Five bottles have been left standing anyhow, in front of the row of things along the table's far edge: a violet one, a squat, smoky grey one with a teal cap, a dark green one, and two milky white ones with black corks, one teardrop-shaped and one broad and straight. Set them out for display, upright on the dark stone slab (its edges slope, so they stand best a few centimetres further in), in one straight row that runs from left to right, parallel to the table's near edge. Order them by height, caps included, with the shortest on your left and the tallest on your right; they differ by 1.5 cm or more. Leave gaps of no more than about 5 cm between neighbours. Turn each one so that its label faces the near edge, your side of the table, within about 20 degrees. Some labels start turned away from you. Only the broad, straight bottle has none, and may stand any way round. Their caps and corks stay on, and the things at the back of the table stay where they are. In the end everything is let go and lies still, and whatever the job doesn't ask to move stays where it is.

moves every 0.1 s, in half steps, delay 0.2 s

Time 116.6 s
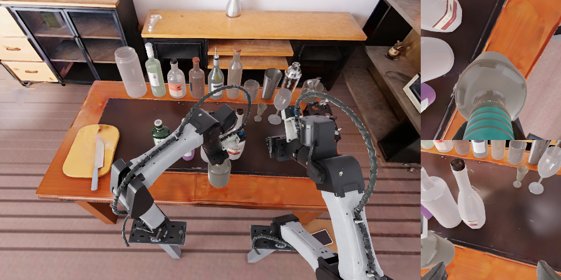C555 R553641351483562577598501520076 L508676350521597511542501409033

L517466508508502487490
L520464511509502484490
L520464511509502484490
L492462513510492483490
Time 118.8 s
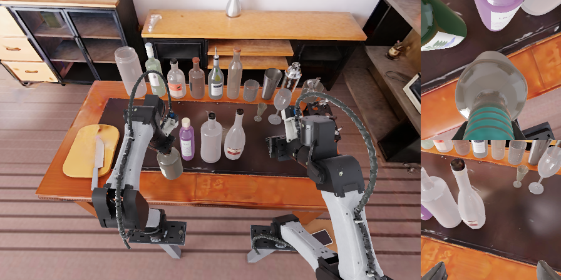C555 R553641351483562577598501520076 L455678362509598518592499461033

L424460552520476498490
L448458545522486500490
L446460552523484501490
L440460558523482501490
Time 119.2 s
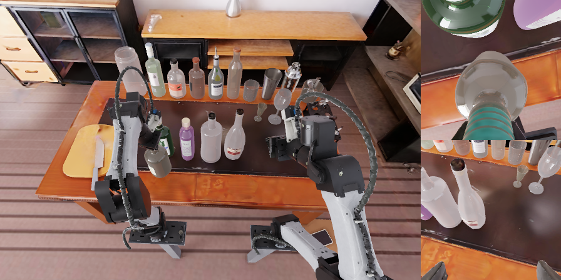C555 R553641351483562577598501520076 L444678365506598518597499475033

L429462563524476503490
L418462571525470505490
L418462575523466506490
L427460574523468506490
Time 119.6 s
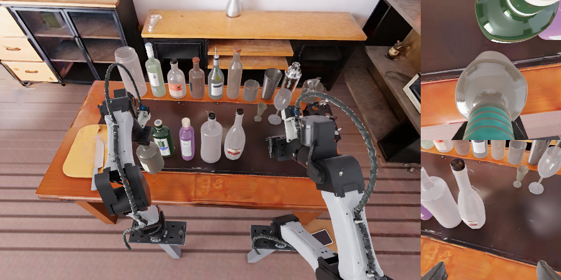C555 R553641351483562577598501520076 L434679371503598519599499488033

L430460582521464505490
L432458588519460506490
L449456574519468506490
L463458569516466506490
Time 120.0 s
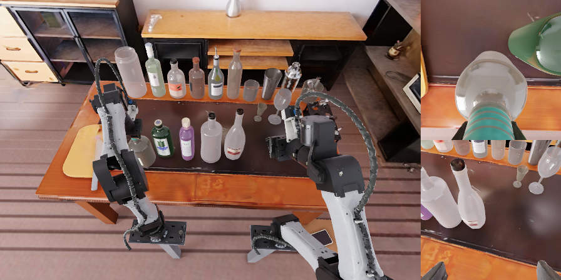C555 R553641351483562577598501520076 L425679379500598520600499503033

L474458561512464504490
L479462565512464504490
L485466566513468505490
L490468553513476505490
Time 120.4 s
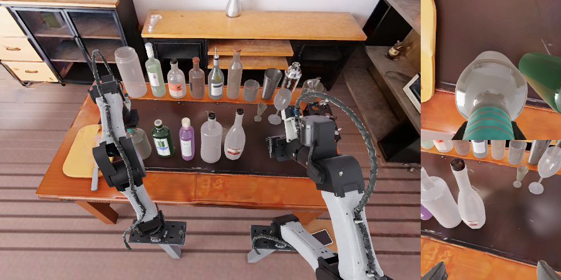C555 R553641351483562577598501520076 L420680390496598519598500522033

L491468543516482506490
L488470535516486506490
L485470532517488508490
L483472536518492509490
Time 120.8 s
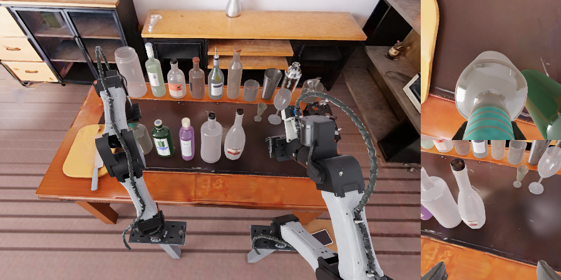C555 R553641351483562577598501520076 L420682395495598517595500531033

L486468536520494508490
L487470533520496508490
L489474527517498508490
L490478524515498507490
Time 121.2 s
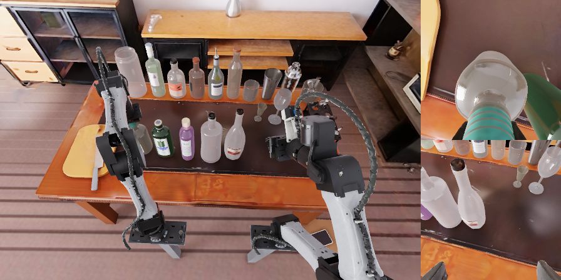C555 R553641351483562577598501520076 L420683396494598518594500534033

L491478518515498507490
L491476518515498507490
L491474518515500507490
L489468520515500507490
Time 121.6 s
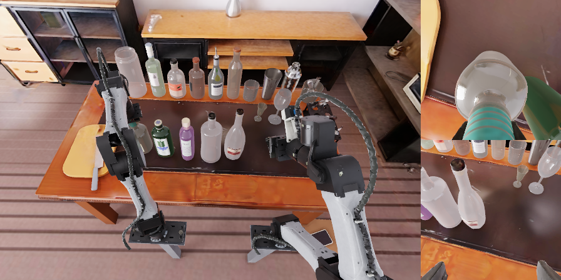C555 R553641351483562577598501520076 L420684397494598518594500535033

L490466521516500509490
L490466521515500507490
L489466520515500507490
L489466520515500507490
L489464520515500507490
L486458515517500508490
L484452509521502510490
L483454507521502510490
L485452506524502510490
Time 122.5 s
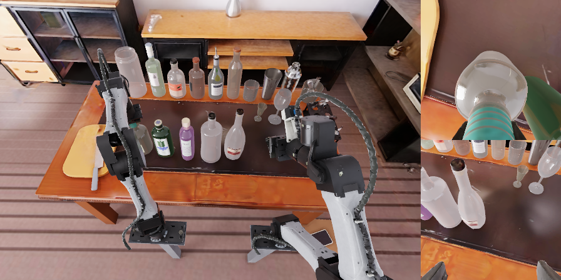C555 R553641351483562577598501520076 L420685397494598517594500535033

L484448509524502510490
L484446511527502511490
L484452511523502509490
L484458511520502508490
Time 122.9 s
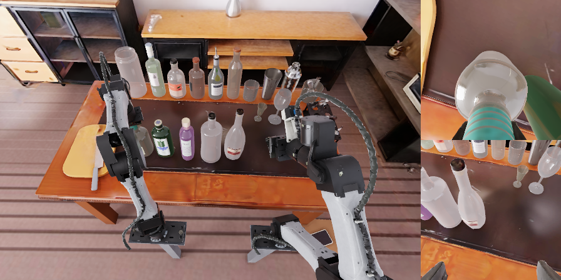C555 R553641351483562577598501520076 L420687396494598517594500534033

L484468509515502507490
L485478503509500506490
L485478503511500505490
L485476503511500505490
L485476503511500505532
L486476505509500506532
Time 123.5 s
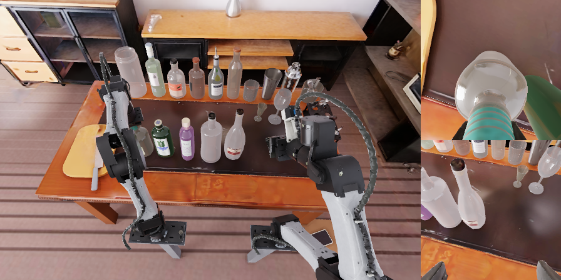C555 R553641351483562577598501520076 L420687395494598518594500534033

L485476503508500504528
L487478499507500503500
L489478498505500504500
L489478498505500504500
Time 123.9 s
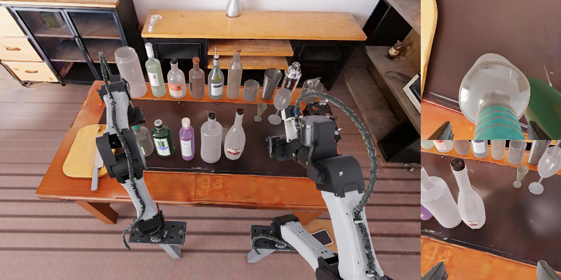C555 R553641351483562577598501520076 L420687396493598519594500534064

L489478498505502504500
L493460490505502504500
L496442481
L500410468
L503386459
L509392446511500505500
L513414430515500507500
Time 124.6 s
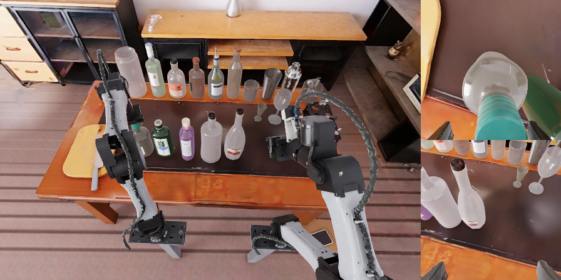C555 R553641351483562577598501520076 L420679395493597521594500534064

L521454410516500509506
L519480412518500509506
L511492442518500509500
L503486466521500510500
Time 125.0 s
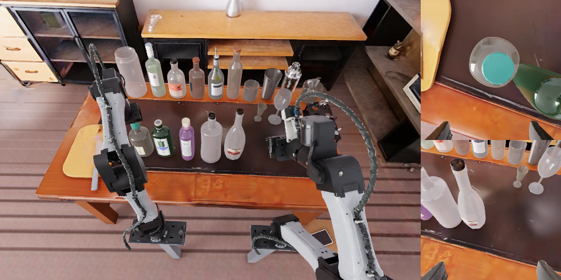C555 R553641351483562577598501520076 L423670385491596527594500534068

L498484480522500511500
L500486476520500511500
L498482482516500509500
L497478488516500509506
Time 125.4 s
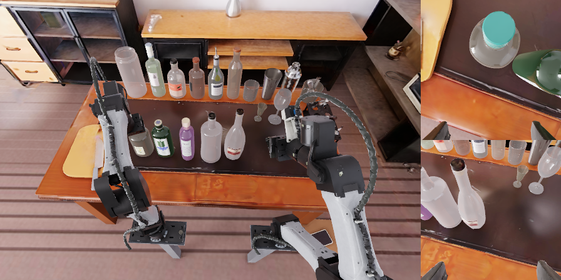C555 R553641351483562577598501520076 L426671376488593534594499534069

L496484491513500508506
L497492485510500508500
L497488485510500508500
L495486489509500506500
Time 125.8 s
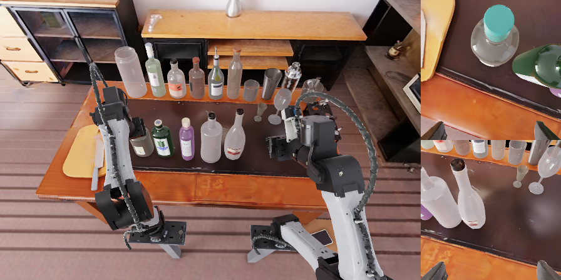C555 R553641351483562577598501520076 L427670372486591539594499534075

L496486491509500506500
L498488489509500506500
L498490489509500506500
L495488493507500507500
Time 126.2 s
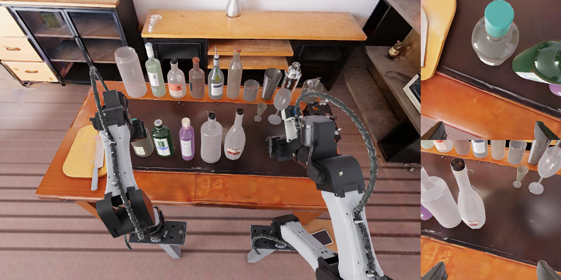C555 R553641351483562577598501520076 L428669371486590542594499534075

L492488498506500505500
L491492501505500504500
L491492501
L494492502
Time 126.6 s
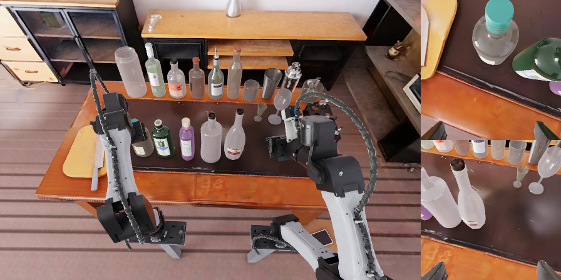C555 R553641351483562577598501520076 L428669370485589543594499534075

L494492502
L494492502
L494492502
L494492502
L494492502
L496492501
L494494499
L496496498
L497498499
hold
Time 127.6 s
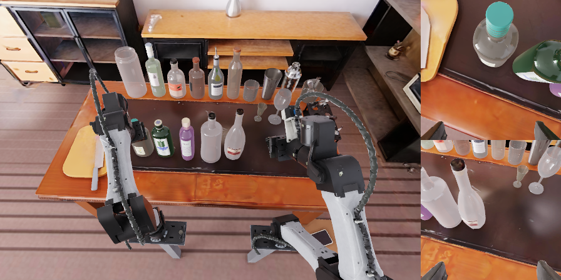C555 R553641351483562577598501520076 L428668370484588545594500534075

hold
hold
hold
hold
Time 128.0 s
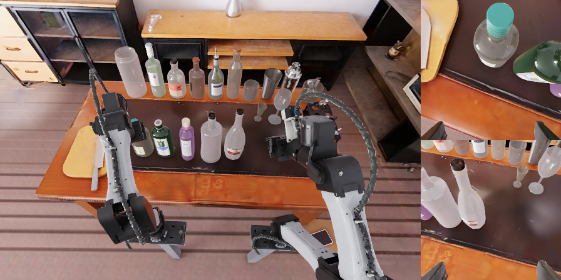C555 R553641351483562577598501520076 L428668370484588545594500534075

hold
hold
hold
hold
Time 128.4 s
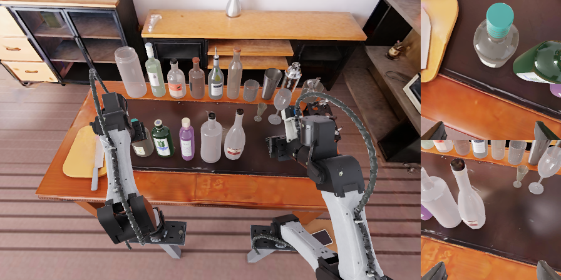C555 R553641351483562577598501520076 L428668370484588545594500534075

hold
hold
hold
hold
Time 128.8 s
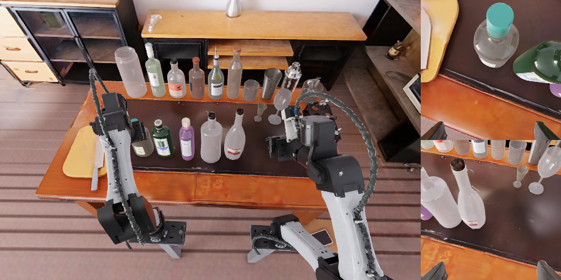C555 R553641351483562577598501520076 L427668370484588545594500534075

done
